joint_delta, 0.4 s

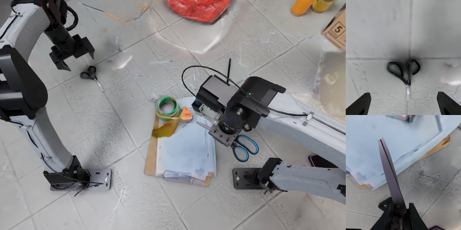R joints 50 77 62 -78 0 -2, 132 -155 129, -3 -3 -100, 78 -62 0, 24. L joints 4 125 108 -73 0 -29, 421 343 80, 0 0 -100, 56 -83 0, 92. Camera -3 -5 705, 32 0 -95, -1 -100 0

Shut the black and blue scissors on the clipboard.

R634613539589504215490
